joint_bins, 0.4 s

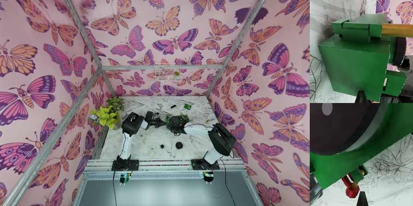R joints 43 96 51 -17 7 74, 288 -62 46, 42 22 -88, -44 -80 -41, 0. L joints -26 126 53 42 59 -62, 336 -22 45, 2 -96 -26, -1 -26 96, 0. Camera -114 77 889, 65 0 -76, -1 -100 0

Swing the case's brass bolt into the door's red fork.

128 128 127 127 129 129 0 128 128 128 128 128 128 0
